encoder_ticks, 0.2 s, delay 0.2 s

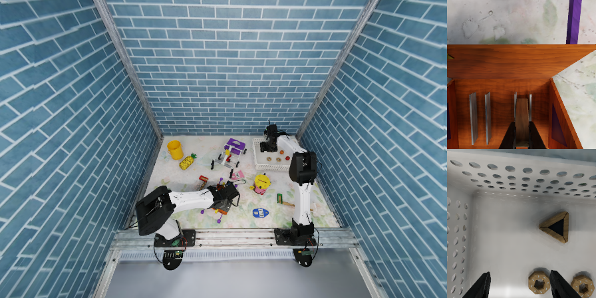R joints 7 131 112 -48 2 3, 538 -244 68, 39 1 -92, 4 -100 0, 64. L joints -62 86 46 -33 -11 -33, 168 61 38, 30 -16 -94, -45 -89 1, 13. Camera -138 74 864, 65 -1 -76, -1 -100 1
2124,3539,3326,1502,2075,2087,64,1345,3030,2568,1678,1925,1670,13

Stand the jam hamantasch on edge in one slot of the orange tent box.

2124,3539,3326,1502,2075,2087,65,1344,3032,2570,1675,1922,1668,25
